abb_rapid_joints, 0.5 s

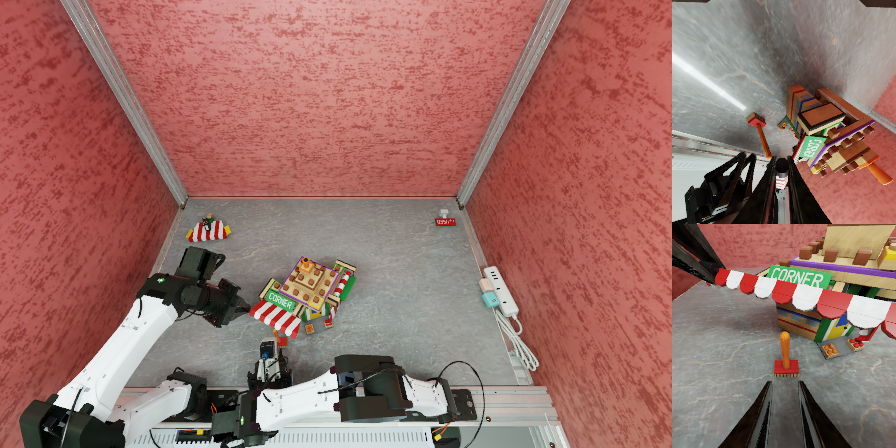R joints 96 128 92 -60 65 97, 107 112 79, 90 6 -43, 6 -100 -2, 27. L joints -13 62 52 -61 25 -76, 200 188 152, 20 -47 -86, 81 -41 42, 11. Camera -122 -36 893, 63 -1 -77, -1 -100 1
T_ROB_R: MoveAbsJ [95.9,127.9,92.2,-59.7,64.6,97.2], vmax, fine, tool0;
T_ROB_R: g_MoveTo 27.2;
T_ROB_L: MoveAbsJ [-12.7,61.7,52.3,-61.4,24.7,-75.7], vmax, fine, tool0;
T_ROB_L: g_MoveTo 11.3;

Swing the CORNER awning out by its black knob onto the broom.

T_ROB_R: MoveAbsJ [106.8,130.5,97.1,-82.0,69.0,104.9], vmax, fine, tool0;
T_ROB_R: g_MoveTo 28.2;
T_ROB_L: g_MoveTo 0.0;
